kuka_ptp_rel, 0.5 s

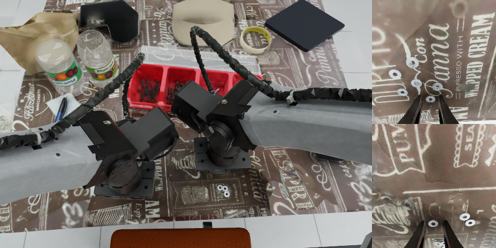R joints 47 106 62 -47 0 47, 208 -86 13, -1 -1 -100, 0 -100 1, 25. L joints -52 100 55 -46 0 -48, 169 91 13, -1 1 -100, -9 -100 -1, 24. Camera 54 0 559, 43 -4 -90, -5 -100 2

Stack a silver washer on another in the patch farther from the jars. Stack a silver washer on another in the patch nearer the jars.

R: PTP_REL {A1 0.04, A2 -2.56, A3 1.02, A4 -1.72, A5 -0.13, A6 -0.03}
R: GRIP(5.2)
L: PTP_REL {A1 -0.13, A2 -2.64, A3 1.07, A4 -1.95, A5 0.06, A6 -0.14}
L: GRIP(4.8)
